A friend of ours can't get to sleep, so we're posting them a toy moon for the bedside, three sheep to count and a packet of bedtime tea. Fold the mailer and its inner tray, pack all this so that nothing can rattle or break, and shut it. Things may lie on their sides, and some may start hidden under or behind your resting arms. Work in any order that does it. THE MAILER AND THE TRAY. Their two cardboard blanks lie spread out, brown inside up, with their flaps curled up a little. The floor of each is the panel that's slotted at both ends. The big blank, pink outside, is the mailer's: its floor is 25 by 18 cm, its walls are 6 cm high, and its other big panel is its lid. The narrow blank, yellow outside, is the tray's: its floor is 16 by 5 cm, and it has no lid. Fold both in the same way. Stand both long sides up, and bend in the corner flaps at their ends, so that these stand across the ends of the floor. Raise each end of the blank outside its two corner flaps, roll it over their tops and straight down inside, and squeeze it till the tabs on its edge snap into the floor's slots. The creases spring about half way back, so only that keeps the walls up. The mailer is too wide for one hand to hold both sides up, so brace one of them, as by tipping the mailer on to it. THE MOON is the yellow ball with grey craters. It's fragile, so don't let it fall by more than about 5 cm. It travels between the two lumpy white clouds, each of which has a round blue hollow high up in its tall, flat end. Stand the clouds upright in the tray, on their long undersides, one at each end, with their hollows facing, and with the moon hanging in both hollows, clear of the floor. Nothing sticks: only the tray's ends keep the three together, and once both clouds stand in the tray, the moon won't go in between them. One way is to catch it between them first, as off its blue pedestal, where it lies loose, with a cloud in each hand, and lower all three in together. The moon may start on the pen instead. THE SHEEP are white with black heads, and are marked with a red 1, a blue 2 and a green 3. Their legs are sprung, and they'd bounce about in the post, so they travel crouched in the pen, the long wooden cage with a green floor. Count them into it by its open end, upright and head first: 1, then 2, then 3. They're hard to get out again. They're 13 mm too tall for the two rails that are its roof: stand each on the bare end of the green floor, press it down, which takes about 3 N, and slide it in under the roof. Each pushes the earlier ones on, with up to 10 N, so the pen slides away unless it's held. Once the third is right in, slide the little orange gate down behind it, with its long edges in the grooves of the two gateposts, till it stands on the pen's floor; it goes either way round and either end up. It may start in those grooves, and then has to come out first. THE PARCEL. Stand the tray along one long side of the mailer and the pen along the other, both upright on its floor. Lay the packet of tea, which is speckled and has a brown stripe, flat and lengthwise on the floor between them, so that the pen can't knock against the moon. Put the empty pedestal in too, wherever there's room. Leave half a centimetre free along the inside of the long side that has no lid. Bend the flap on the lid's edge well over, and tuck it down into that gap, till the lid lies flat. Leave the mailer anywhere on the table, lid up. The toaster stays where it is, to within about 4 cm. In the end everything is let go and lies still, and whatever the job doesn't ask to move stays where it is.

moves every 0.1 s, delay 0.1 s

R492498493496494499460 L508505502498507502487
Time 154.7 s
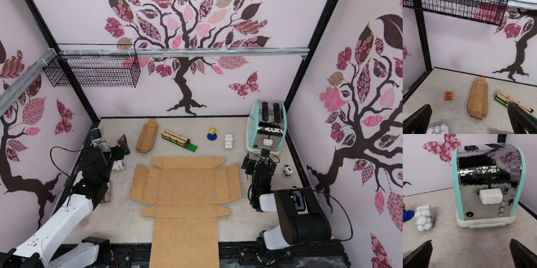C549 R566691383521522595597505477094 L411654379487515598598486515093

R484496485491488498460 L517510503495514505487
R478493479488482497460 L525515505493520507492
R474496476485479496460 L528518506491523508500
R472507475480478495460 L530518506491525509500
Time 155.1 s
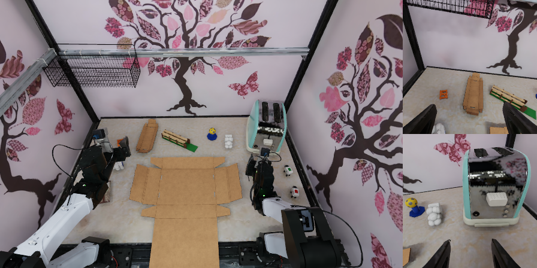C549 R561685377507527596600502492027 L417659380502522598600491500081

R472512475478477495466 L531514506492526509500
R471509474478477495482 L532510505493527508500
R471507473479477495500 L532508505494527508500
R468506470480477496500 L532509504493527508500
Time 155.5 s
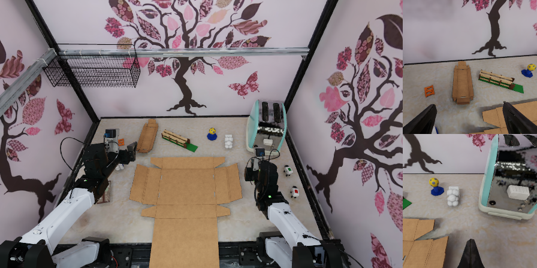C549 R554685372491541591599498510000 L424664381520531593598496480081

R466506467480476496500 L532510504493527508500
R464508467480476496500 L531511503493527508500
R462509467481476496500 L530512502493527508500
R462512469482477495500 L530513501493527508500
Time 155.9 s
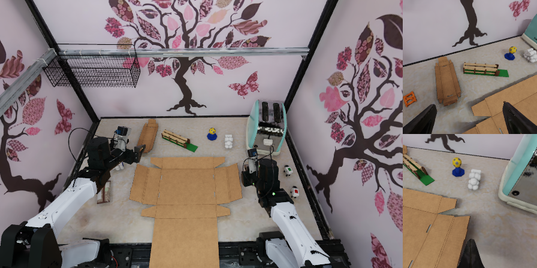C549 R543686363473559576594498535000 L434669384541542581589500454081

R463514470482478493500 L530513500493527508500
R463517473483480491500 L530514500493527507500
R463519475484481490500 L531515499493527507500
R475513482489488492500 L525512497495521505500
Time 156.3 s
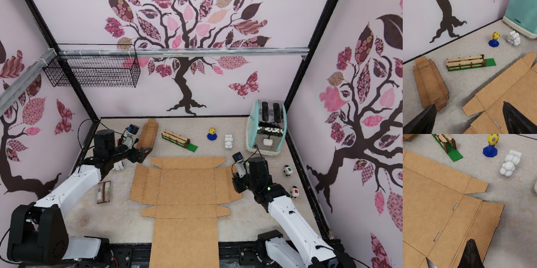C549 R531691355463572559585499553000 L440673386553551568578502438081

R478513485491490492500 L523512496495520504500
R476512486492491492500 L525512495495520504500
R474511488493491492500 L524510498495519503500
R472513487492490492500 L525513497495520504500
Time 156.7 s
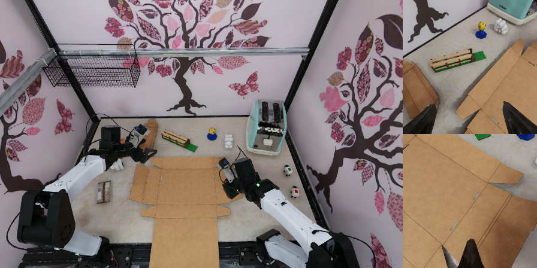C549 R521697349463582544575498566000 L446678387561558554566502424081

R471513487492491492500 L525515496494521504500
R474511489492492493500 L523514495495519504500
R472512488492492493500 L524517495495521505500
R471513487491491493500 L525520494496523506500
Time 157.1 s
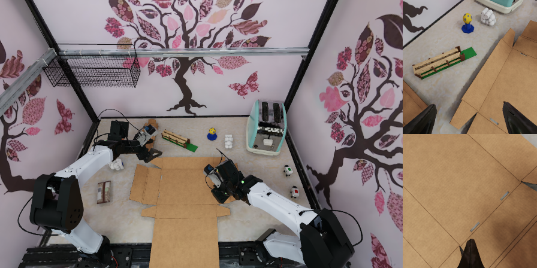C549 R513702345465587534568499574000 L451682388565563543554501416081

R478509490494494495500 L520515495497519504500
R489504494496497497500 L521519493497521504500
R499498498 L522522492496523505500
R500496500 L527524495496524506500
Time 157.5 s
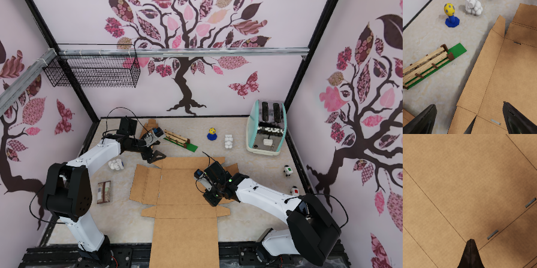C549 R507706342467591526562500578000 L458689390567569528535503407081

R500496501 L526526492496523506500
R500496501 L521524489495520505500
R500496501 L513515490496515502500
R500496501 L511512492496512501500
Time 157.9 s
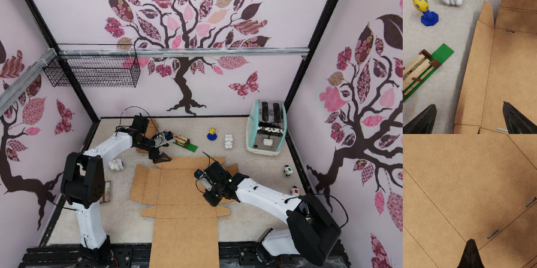C549 R507705342467591526562500578000 L463695390566574516520503402081

R500496501 L510511492496511501500
R500497501 L512511493496510501500
L512511492496510501500
L511511492496509501500
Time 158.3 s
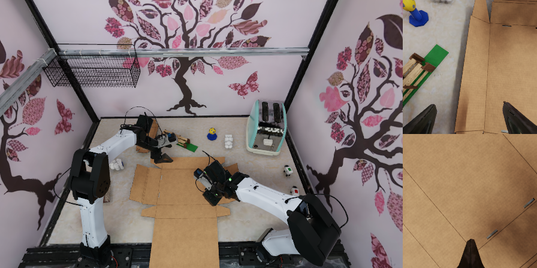C549 R507704343467591526562500578000 L465698390565575510512503401081

L509510493496508501500
L509511493496508501500
L508510493496507501500
L506509493496505501500
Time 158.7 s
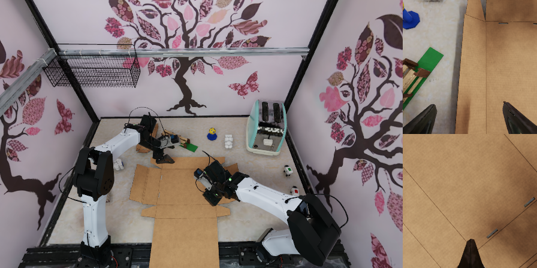C549 R507705342467591526563500578000 L468700390564576506506503400081

L504506493496504500500
L503505494496503500500
L502504494496502500500
L502505494496502500500
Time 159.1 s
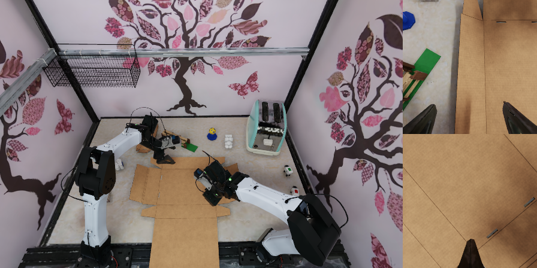C549 R507704342467591526563500578000 L468700390564577505504503400081

L502505494496502500500
L502505494496502500500
L502505494496502500500
L502505495496502500500
L502505495496502500500
L503504495497502499500
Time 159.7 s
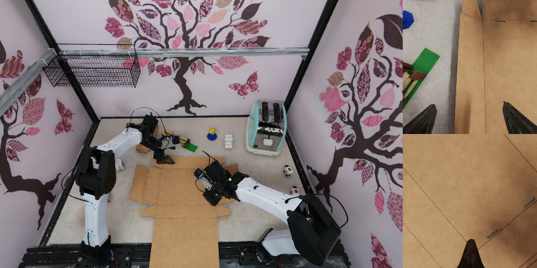C549 R507705342467591526563500578000 L468701389564577504504502400081

L502503495497501499500
L502502496
L503502496
L503502496
L503502496
L503502495
L502502496
L502502496
L502502496
L502502496
L503502496
L502502496
L502502496
L503502496
R499510501 L502512497
R497520502501501500500 L502522498
R496527503 L502532498498502499500
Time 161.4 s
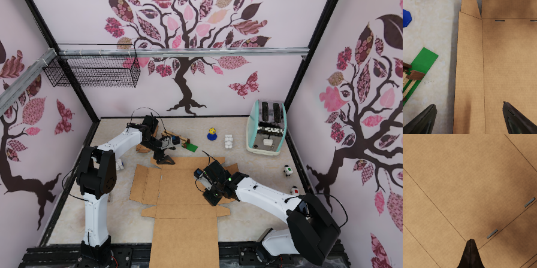C549 R507706343467591526563500578000 L468702389564577503504502400081

R496532502 L502538497498502499500
R497526502 L502533498
R496520502502500502500 L502524499
R499516499 L503518500
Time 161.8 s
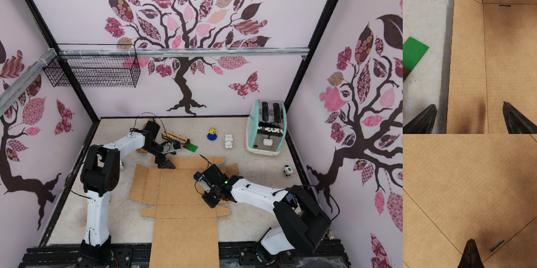C549 R507715344469591526564500577000 L468712389563578501503499400081

R501516497501500500500 L502516499
R506518491497500497500 L502515497
R510520487495500495500 L502513496
R512519485494499495500 L502509491
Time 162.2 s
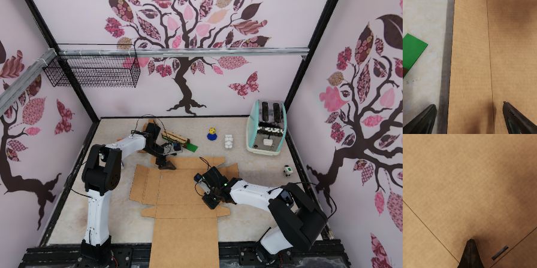C549 R507718344469592526564500576000 L468715390563577503503501400081

R514520483494499494500 L502507485
R513520483494499494500 L501501482
R513520483494499494500 L503490483
R513520483494499494500 L503481483
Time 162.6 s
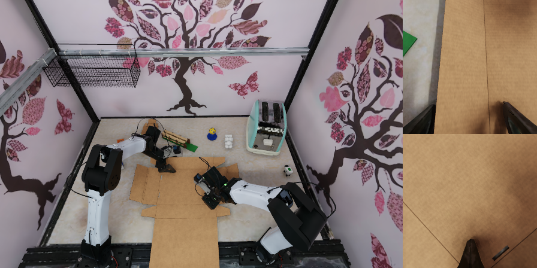C549 R507718344469592526564500576000 L468717386563578501502499400081

R513520483494499494500 L503477482
R513520483494499494500 L503476481
R514520483494499494500 L503477478
R513520483494499494500 L503483481
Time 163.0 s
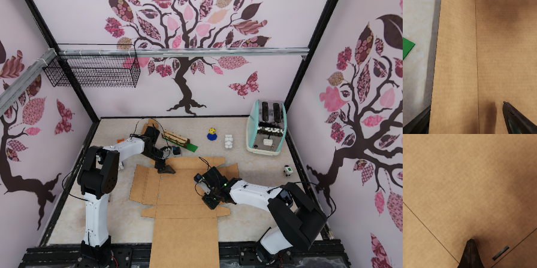C549 R507718344469592526564500577000 L468713384564577503502502400081

R513520483494499494500 L503489479
R514520483494499494500 L503494479497501499500
R514520483494499494500 L503496477497501499500
R514520483494499494500 L503496479496501499500
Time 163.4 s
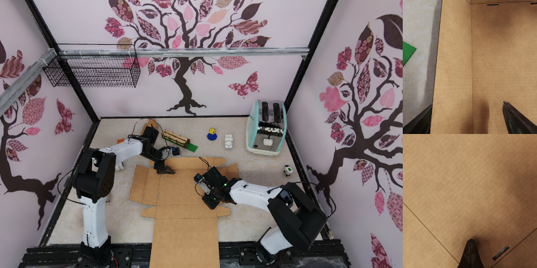C549 R507718344469592526564500577000 L468711382564576505502505400081

R514520483494499494500 L503500478495501499500
R514520483494499494500 L503502477494501500500
R514520483494499494500 L503505475494501500500
R514520483494499494500 L503506473493501500500
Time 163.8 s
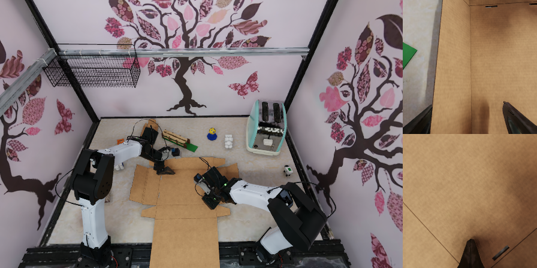C549 R507718344469592526564500577000 L468710381565576507502508400081

R513520483494499494500 L503507473492501500500
R514520483494499494500 L502507473491501501500
R514520483494499494500 L502507474490501501500
R514520483494499494500 L502506474490501501500
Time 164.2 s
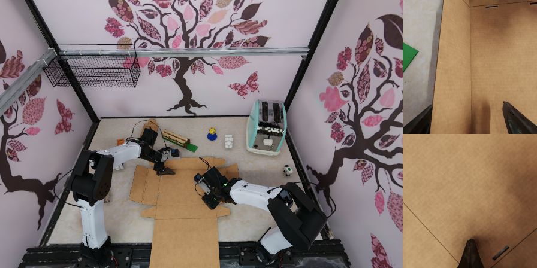C549 R507718344469592526564500577000 L468711381565575509503509400081

R513520483494499494500 L502506473490501501500
R513520483494499494500 L502506473490501501500
R514520483494499494500 L502506473490501501500
R514520483494499494500 L502506474490501501500
R514520483494499494500 L502506473490501501500
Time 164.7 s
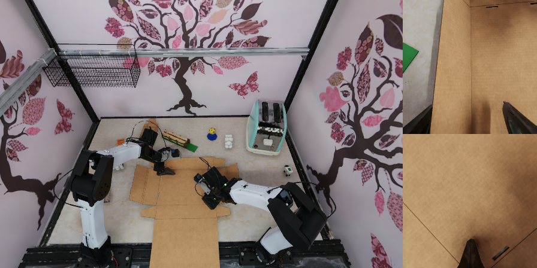C549 R507718344469592526564500577000 L468711381565575509503509400081

R514520483494499494500 L502506473490501501500
R514520483494499494500 L502506473490501501500
R514520483494499494500 L502506473489501501500
R514520483494499494500 L502506474489502501500
R514520483494499494500 L502506474489502501500
R513520483494499494500 L502506473489502501500
R514520483494499494500 L502506473489502501500
R514520483494499494500 L502506473489502501500
R514520483494499494500 L502506473489502501500
R514520483494499494500 L502506474489502501500
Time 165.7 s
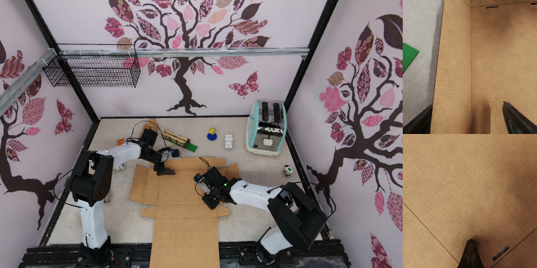C549 R507718344469592526564500577000 L468711381566575509503510401081

R514520483494499494500 L502506474489501501500
R513520483494499494500 L501507475490501501500
R514520483494499494500 L500507477490501501500
R514520483494499494500 L500508479490501501500
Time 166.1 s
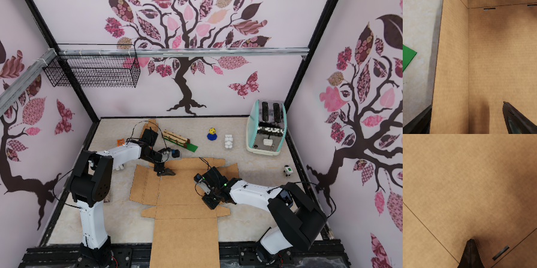C549 R507718344469592526564500577000 L468710380565575509503509400081

R514520483494499494500 L500508479490501501500
R514520483494499494500 L500508479490501501500
R514520483494499494500 L500508482490501501460
R514520483494499494500 L500508484490501501460
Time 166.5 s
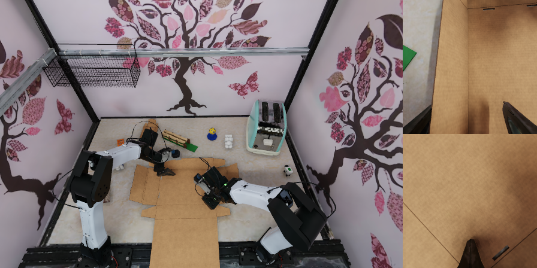C549 R507718344469592526564500577000 L468709381566575510503511401059

R514520483494499494500 L499510485489501502460
R514520483494499494500 L499514484488501502460
R514520483494499494500 L498516484487501502463
R514520483494499494500 L498519486487501502479
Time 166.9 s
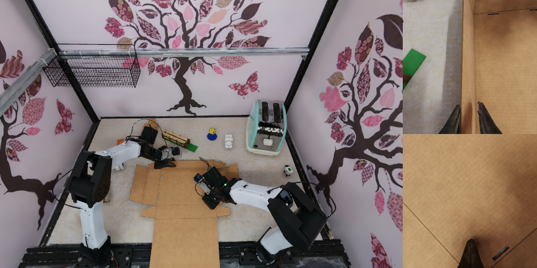C549 R507718344469592526564500577000 L469706382566574510503511401005

R514520483494499494500 L497521488488500502500
R514520483494499494500 L497521497491500503500
R513520483494499494500 L497521496492500503500
R513520483494499494500 L497521496493500503500
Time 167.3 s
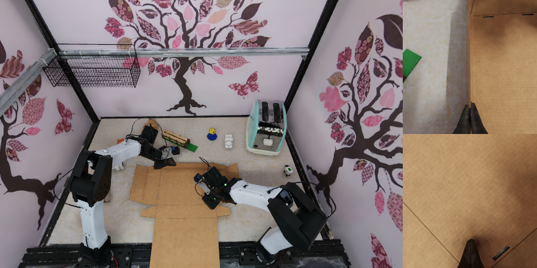C549 R507718344469591526564500576000 L469706381567574506502506400003

R514520483494499494500 L497521495494500503499
R514520483494499494500 L497521495494500503499
R514520483494499494500 L497521495494500503499
R513520483494499494500 L497521495494500503499
R513520483494499494500 L497521495494500503499
R514520483494499494500 L497521495494500503499
R512505485494499494500 L497521495494500503499
R510490488494499494500 L497521495494500503499
R507476491494499494500 L497521495494500503499
R504476494496499496500 L497521495494500503499
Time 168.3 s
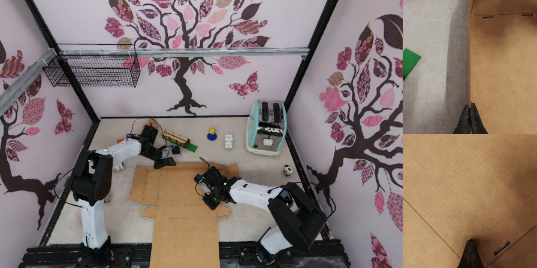C549 R508716342473594522564501576000 L469706381567574505502505400003

R501468499 L497521495494500503499
R504467500498499498500 L496521495494499503499
R504470500498499498500 L497521495494500503499
R509473511495505501500 L497517499494500503499
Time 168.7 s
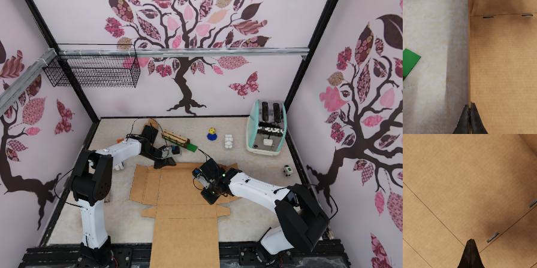C549 R506705345473594522565501576000 L469706381567574505502505400003

R515479518490511502500 L498513503495500503499
R519486526487515504500 L498509506495500503499
R519495527484516505500 L498505509496499503499
R518502523482516506500 L497503510497499503499
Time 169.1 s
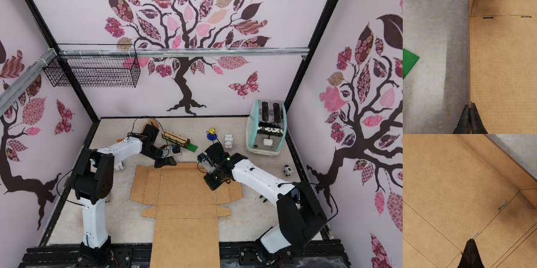C549 R513698359473594520578509562000 L470706382566575501502500400003

R517501523482516508500 L497501511499499503499
R514499524483517509500 L496502510
R513497525483517509500 L496502510
R512497525483517509500 L496503510502499502499
